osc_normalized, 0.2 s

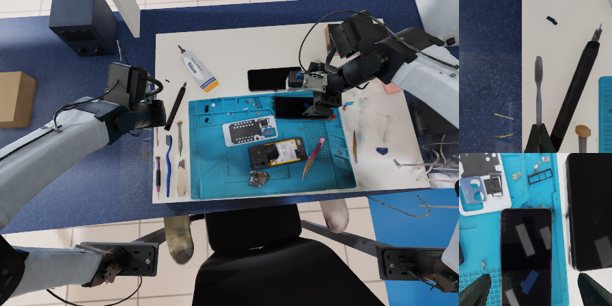R 443 -110 62, 8 37 -92, 100 -1 8, 90. L 399 321 42, 42 1 -91, 8 -100 3, 4. Camera 160 100 608, 22 1 -98, 1 -100 -1

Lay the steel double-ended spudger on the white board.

[0.002, 0.000, -0.003, -0.002, 0.004, -0.002, -0.97, 0.001, -0.003, -0.001, 0.000, 0.000, 0.000, 1.00]
